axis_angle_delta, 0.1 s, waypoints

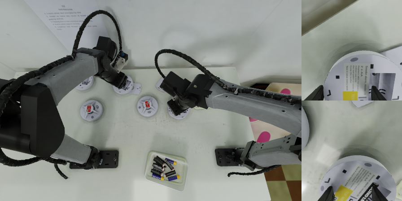R 218 -49 52, 14 4 -99, 52 -85 4, 49. L 348 223 47, 19 -11 -98, -49 -87 0, 63. Camera 43 73 624, 33 -1 -94, -2 -100 0

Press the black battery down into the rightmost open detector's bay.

right position: -0.1 0.1 0.3; rotation: -0.60 -0.77 0.21 1.3; gripper: 5.0
left rotation: 0.56 0.06 0.82 0.5; gripper: 6.1
